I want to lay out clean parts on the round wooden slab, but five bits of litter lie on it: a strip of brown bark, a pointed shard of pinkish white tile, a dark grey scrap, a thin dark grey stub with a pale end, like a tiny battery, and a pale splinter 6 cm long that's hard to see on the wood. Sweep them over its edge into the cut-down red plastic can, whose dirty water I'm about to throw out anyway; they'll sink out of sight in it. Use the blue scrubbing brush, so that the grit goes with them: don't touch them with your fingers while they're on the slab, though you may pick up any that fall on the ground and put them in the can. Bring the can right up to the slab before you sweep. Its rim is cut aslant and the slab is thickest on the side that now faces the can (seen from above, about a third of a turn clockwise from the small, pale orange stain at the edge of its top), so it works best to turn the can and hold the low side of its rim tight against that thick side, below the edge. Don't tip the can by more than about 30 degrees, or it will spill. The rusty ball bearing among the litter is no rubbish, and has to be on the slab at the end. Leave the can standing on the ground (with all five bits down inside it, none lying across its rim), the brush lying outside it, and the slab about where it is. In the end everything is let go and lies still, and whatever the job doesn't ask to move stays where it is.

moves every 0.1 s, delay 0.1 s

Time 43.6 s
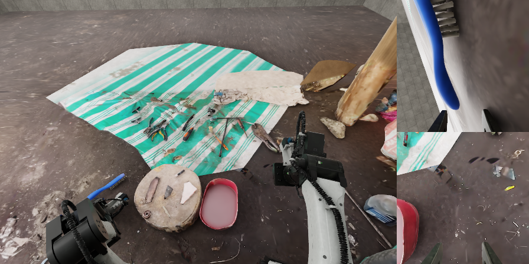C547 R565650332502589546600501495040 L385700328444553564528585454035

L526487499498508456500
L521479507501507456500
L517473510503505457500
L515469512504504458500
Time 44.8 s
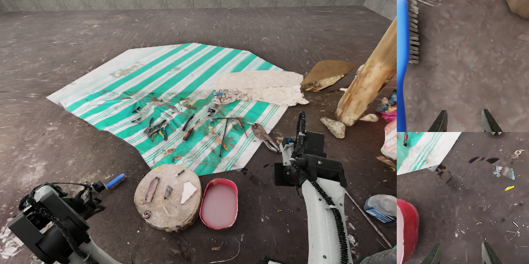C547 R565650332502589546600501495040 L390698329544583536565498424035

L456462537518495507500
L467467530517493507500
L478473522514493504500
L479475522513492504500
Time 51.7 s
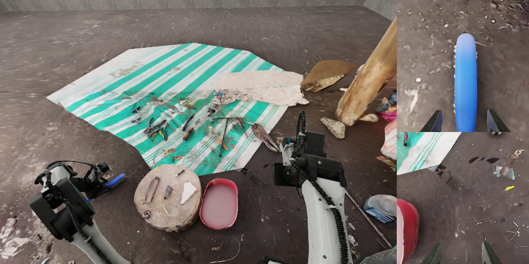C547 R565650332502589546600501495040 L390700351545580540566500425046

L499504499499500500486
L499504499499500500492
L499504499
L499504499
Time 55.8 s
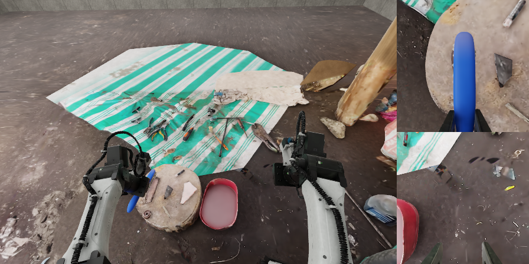C547 R565650332502589546600501495040 L448670331509593536597500476020

L548493492503488502490
L539490498506493500490
L517490500507493500490
L503490502507493501490
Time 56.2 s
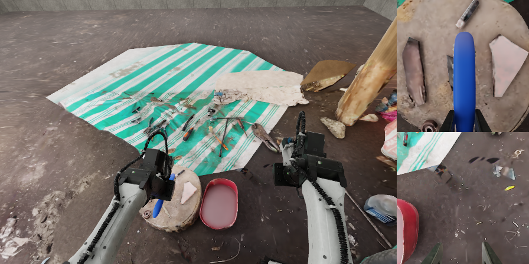C547 R565650332502589546600501495040 L465671329508594534598499479020

L496490503507495501490
L495490503507496502490
L496490503507498502490
L496490503507498502490
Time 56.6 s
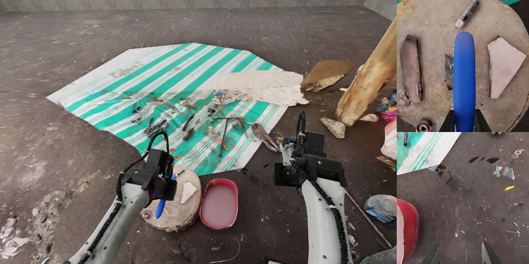C547 R565650332502589546600501495040 L465670329506594535599500483020

L497492503506499501490
L498495504505500501490
L500498504
L500500503
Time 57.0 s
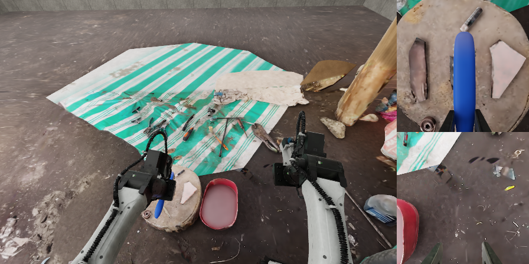C547 R565650332502589546600501495040 L464668329505592539599502484020

L501499502
hold
hold
hold
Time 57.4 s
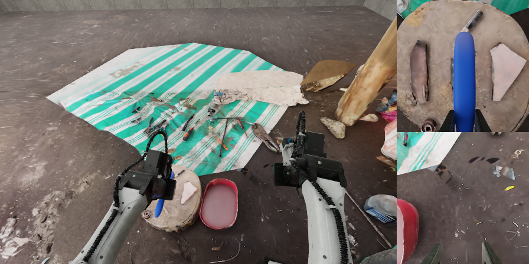C547 R565650332502589546600501495040 L464668329505591540599502484020

hold
L500511509505498510490
L499522519511496520490
L507533511508499519490
L510536502503500514490
L506528501501498508490
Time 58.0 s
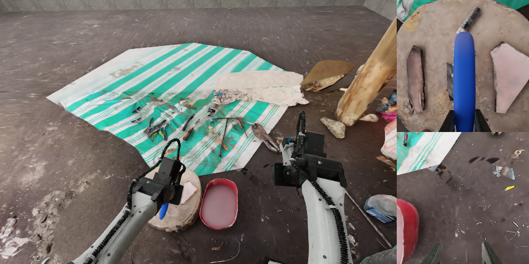C547 R565650332502589546600501495040 L468677330493589545596519479020

L501522501500497504490
L493523491494494505490
L487529478487493508490
L497519481488493507490
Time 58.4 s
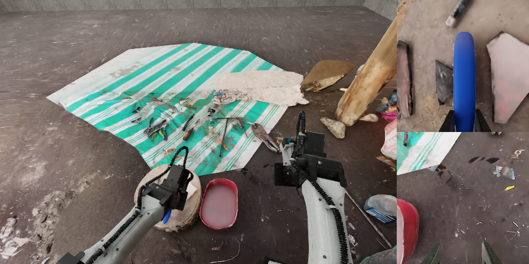C547 R565650332502589546600501495040 L469683328489589544596522480020

L506508486490493506490
L513505483490493505490
L518504479489492504490
L531503468489495504490
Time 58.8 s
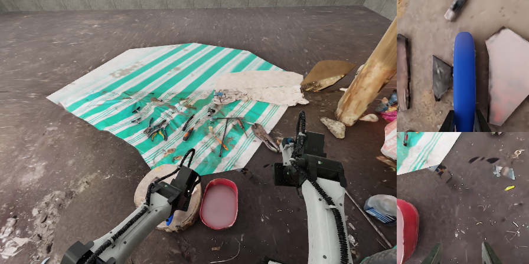C547 R565650332502589546600501495040 L473682327482589543595527485020

L541503462490497504490
L561499449488506500490
L575496441485512495490
L565476449486514487490
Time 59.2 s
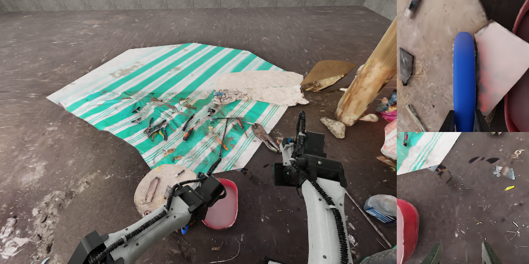C547 R565650332502589546600501495040 L493680316487589543593526474020

L548457463488513481490
L510446496497505480490
L488440519504502480490
L458468525503500490490
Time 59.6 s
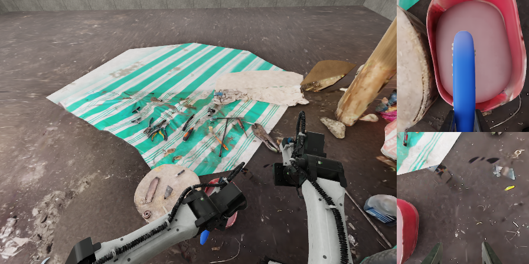C547 R565650332502589546600501495040 L504666312512590541593504465020

L442496523499501500490
L438513520497502505490
L438520519496503506490
L439514523498503504490
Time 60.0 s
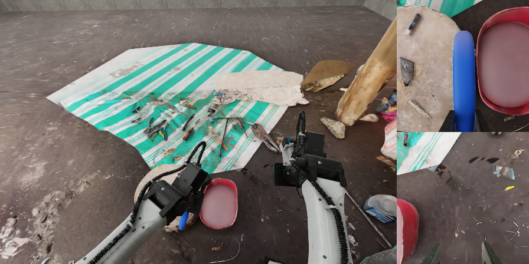C547 R565650332502589546600501495040 L483666320507590542596505472020

L439509525501502503490
L438509523500500503490
L438511520499497504490
L448507514498496503490
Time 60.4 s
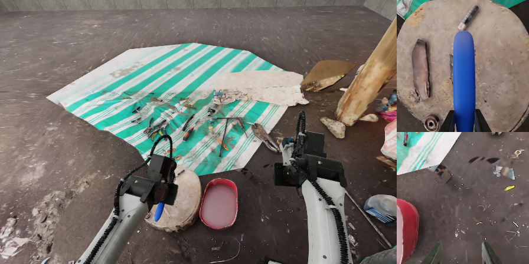C547 R565650332502589546600501495040 L459668328499590543598510482020

L459506509498496503490
L480505505
L493503504
L499503503499502499490
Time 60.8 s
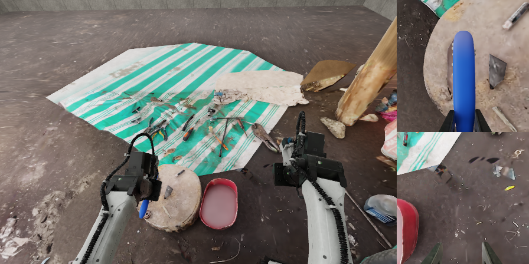C547 R565650332502589546600501495040 L449669330493590542598514487020

L500503503
L500503503
L500503503
L500502502
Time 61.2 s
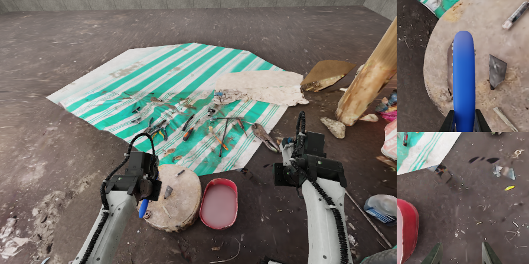C547 R565650332502589546600501495040 L449669330494591541598513486020

hold
L501498501
L500498501
L500498501
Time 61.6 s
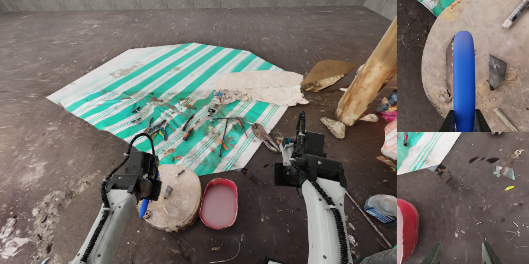C547 R565650332502589546600501495040 L449670330495591541598512485020

L500498501
L500498501
L500498501
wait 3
L498503508507498506490
L496508515513496513490
L500524508508497513490
L504537497500499510490
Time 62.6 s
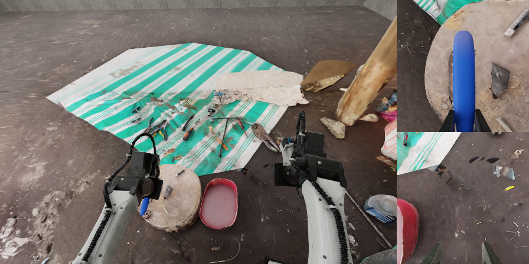C547 R565650332502589546600501495040 L450673333490588547597519485020

L501533493498497506490
L499529492497496505490
L497531478490494505490
L495535464484492506490
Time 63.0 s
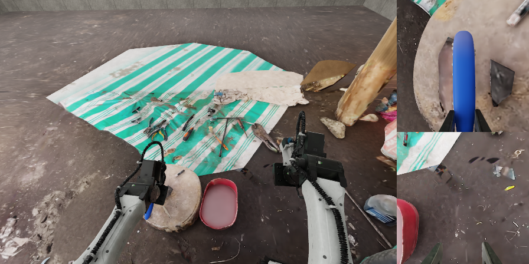C547 R565650332502589546600501495040 L451680332487589544596522485020

L503522472486493506490
L511509481489494505490
L519500486493496505490
L522494489496497504490
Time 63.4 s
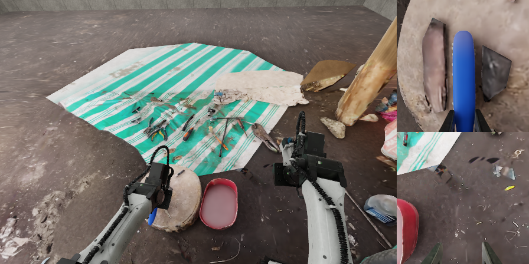C547 R565650332502589546600501495040 L456683329484591538596523485020

L523493482497498503490
L521493478498498503490
L519498474496498505490
L518501474495497507490
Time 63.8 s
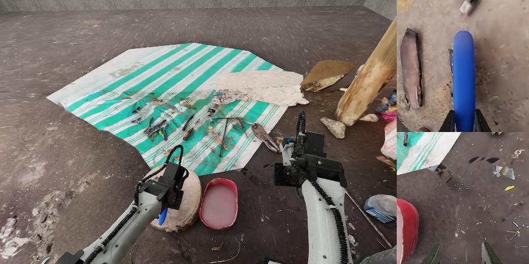C547 R565650332502589546600501495040 L467681326487591539596522481020

L520500473495496507490
L522499473496495508490
L528499471496496508490
L532498471497496508490
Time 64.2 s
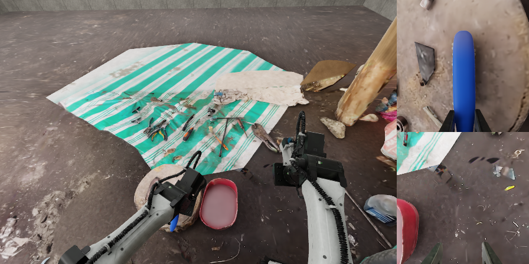C547 R565650332502589546600501495040 L480680320488592538595522478020

L542495464493502504490
L548492457490506500490
L534470467493509492490
L519450479497509484490
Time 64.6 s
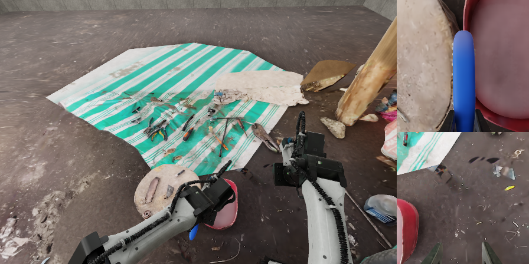C547 R565650332502589546600501495040 L500676312497593536593516466020

L485451499502505485490
L462459512506504488490
L441484515504503497490
L434506512500505504490
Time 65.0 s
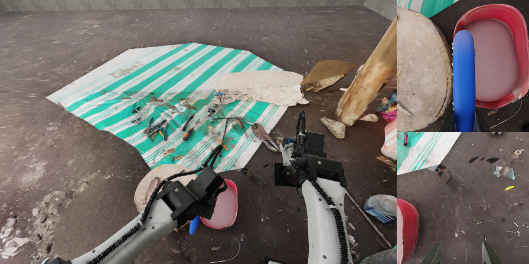C547 R565650332502589546600501495040 L492659317514589543595500469020

L432521510498506508490
L433522512498506507490
L434521515498506506490
L435521517498506506490
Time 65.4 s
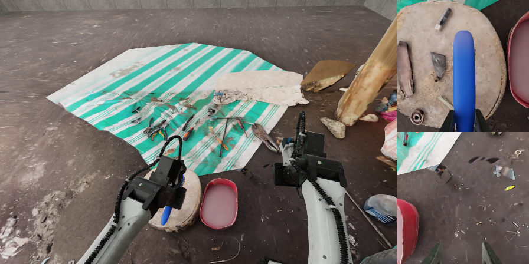C547 R565650332502589546600501495040 L467664324506591542596506474020

L434516519500505505490
L433513521500504505490
L434514515498501504490
L437513511498500504490
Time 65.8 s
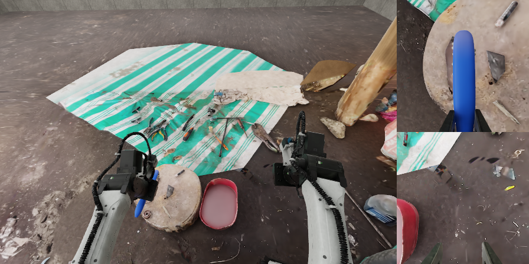C547 R565650332502589546600501495040 L442668330499592540597510480020

L452508507498499502490
L463506504499499501490
L483503502
L495502501
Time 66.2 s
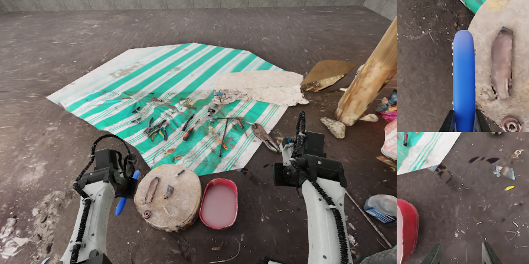C547 R565650332502589546600501495040 L426671331494592538598512486020

L502500501500503500490
L503501501
L503501501
L503501501
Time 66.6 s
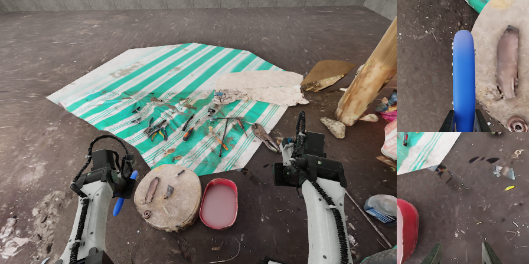C547 R565650332502589546600501495040 L426671332494592538598512484020

L503501501
L502501500
hold
L498508507506499507490
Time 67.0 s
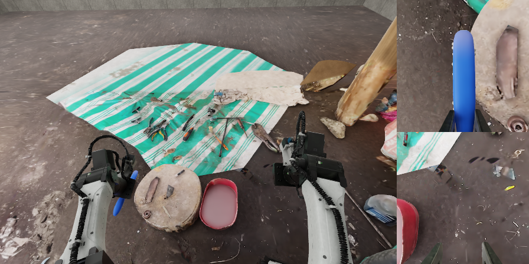C547 R565650332502589546600501495040 L426671332495592538598512484020

L494516513512497516490
L501530504508498515490
L506534493503498510490
L501528491499495506490
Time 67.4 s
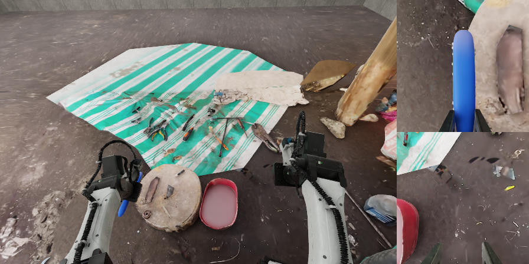C547 R565650332502589546600501495040 L429680333490590542596521480020

L498527489497493504490
L501527476490491503490
L505531463483490502490
L511518472486491503490
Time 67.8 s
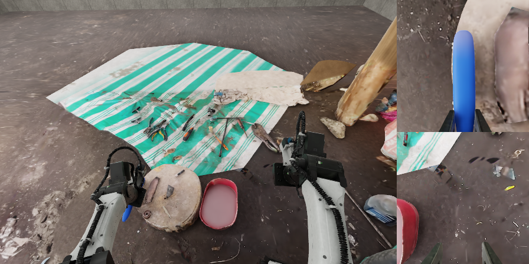C547 R565650332502589546600501495040 L431686331487591539596522482020

L515506482490492503490
L522499485493495503490
L527493485496497502490
L529494482496497502490
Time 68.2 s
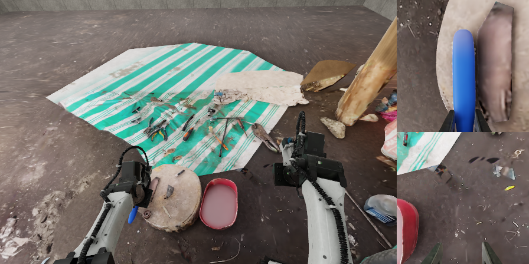C547 R565650332502589546600501495040 L437686330484592536595524482020

L530494480496497501490
L528495480497496502490
L525495480497495503490
L524495478497495504490
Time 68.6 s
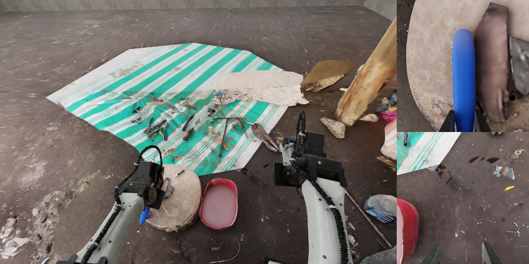C547 R565650332502589546600501495040 L450684328486592536595523478020

L523494477497495504490
L520495474497493504490
L518495471496491504490
L520497469495490506490
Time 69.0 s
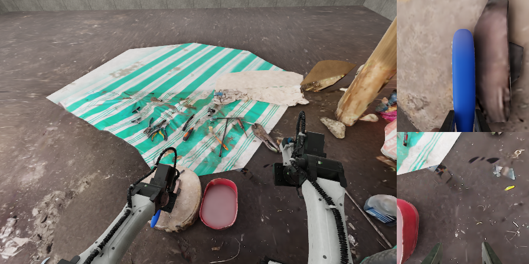C547 R565650332502589546600501495040 L461683325487592537594523476020

L523500468494489508490
L530499468495491508490
L535498469496492509490
L545497463494496505490
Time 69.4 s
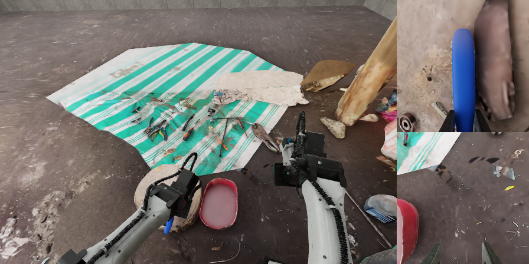C547 R565650332502589546600501495040 L476681319484592536594525476020

L551497459492498502490
L544485458492500496490
L536472459492501492490
L497455476499492492490
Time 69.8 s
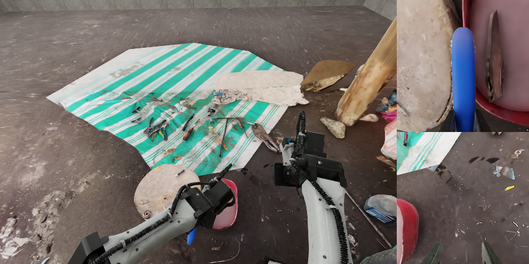C547 R565650332502589546600501495040 L498677309494594532593517467020

L465444493505483493490
L431463491504475500490
L413486484500471506490
L409506477496471512490
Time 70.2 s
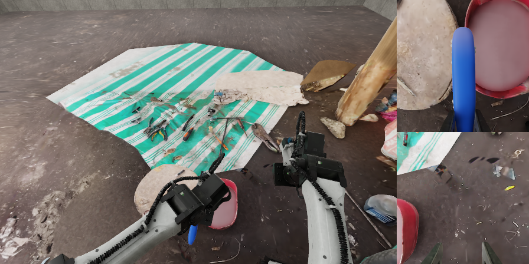C547 R565650332502589546600501495040 L489662309501592538599505484020

L409517475493471515490
L417515481495472513490
L423511486497472510490
L438508490498476508490
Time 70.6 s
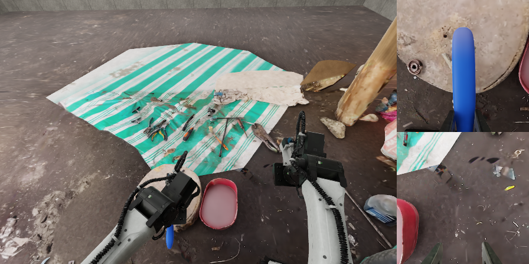C547 R565650332502589546600501495040 L466665307487594532599509513020

L451507491497481506490
L468507490496489506490
L478508487496495506490
L486508485495498506490
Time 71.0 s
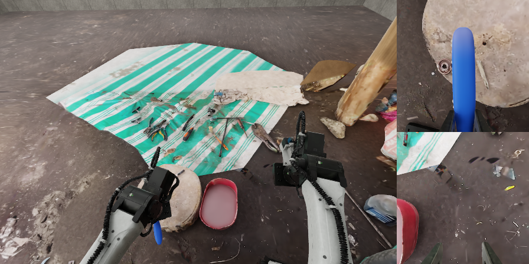C547 R565650332502589546600501495040 L457665308482594531595509529020

L487508485495499506490
L487507486496499506490
L487507486496499506490
L488505488497498506490
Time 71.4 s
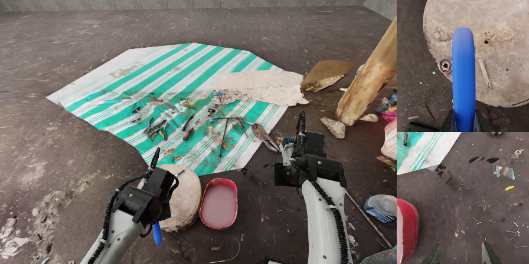C547 R565650332502589546600501495040 L457666307481594529595510528020

L490502492498498505490
L492501495498498504490
L495501497
L497500498
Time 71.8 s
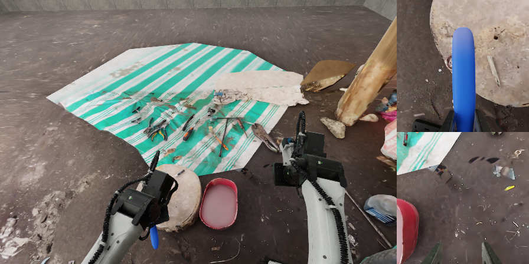C547 R565650332502589546600501495040 L454667305477593528595515529020

hold
hold
hold
hold
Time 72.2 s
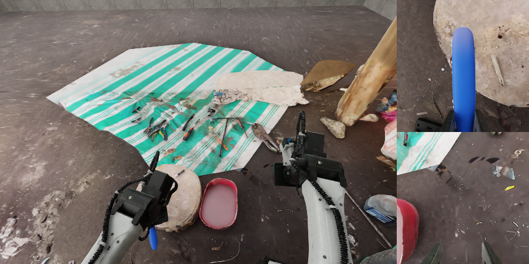C547 R565650332502589546600501495040 L454667305476593527595516529020

hold
L510515509499493501490
L519529516498487502490
L523537516496489503490
L524536515497493502490
L517525512502495500490
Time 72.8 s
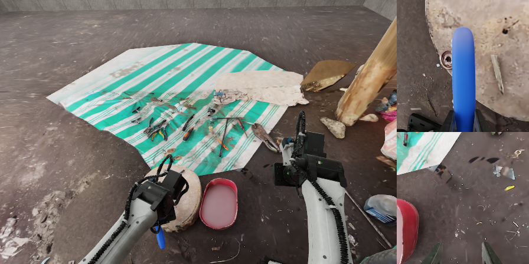C547 R565650332502589546600501495040 L458677306469594515591524535020

L512517509504497499490
L508517496498498499490
L506519484491499499490
L511512493493500497490
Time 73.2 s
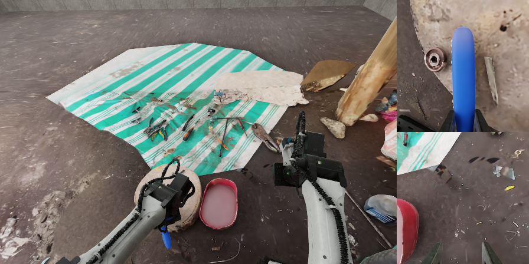C547 R565650332502589546600501495040 L459682305468594513589525537020

L517504504496500496490
L528502514499504494490
L538502522501508493490
L547502525503513491490
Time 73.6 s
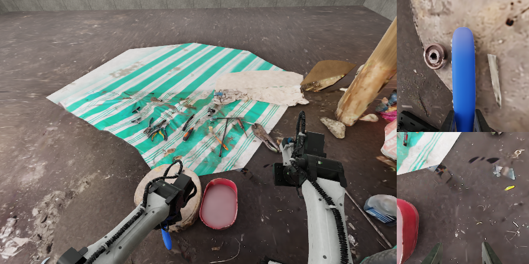C547 R565650332502589546600501495040 L460682306465593510588530536020

L554501528504516489490
L559501529504519488490
L563501530503520488490
L570501526502524488490
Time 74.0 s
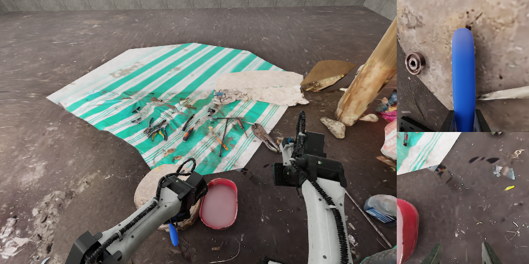C547 R565650332502589546600501495040 L469681311466593515592530523020

L577501523501526488490
L591497508498532487490
L603495496495536486490
L604475495498539477490
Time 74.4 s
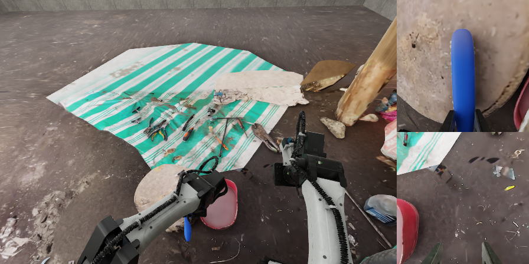C547 R565650332502589546600501495040 L489680314474594523596528497020

L597457498501539468490
L558443520508536468490
L526436537514535471490
L491456547513533480490
